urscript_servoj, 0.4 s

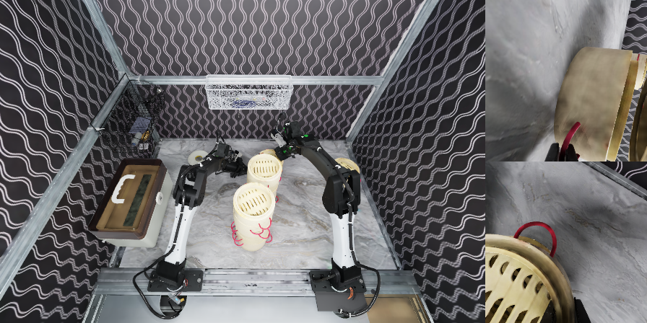R joints 17 129 118 -47 -5 -13, 539 -127 125, 47 25 -85, 51 -86 3, 15. L joints -9 145 108 -20 56 -38, 502 21 25, 8 -88 -47, 7 -47 88, 7. Camera -115 57 895, 62 0 -79, 0 -100 0
servoj([0.2966, 2.2536, 2.0625, -0.8168, -0.0939, -0.2326]) # right
rq_move(215) # right
servoj([-0.1620, 2.5313, 1.8791, -0.3415, 0.9788, -0.6681]) # left
rq_move(237) # left

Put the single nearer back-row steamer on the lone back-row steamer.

servoj([0.2996, 2.2567, 2.0632, -0.7915, -0.1160, -0.2361]) # right
rq_move(255) # right
rq_move(240) # left
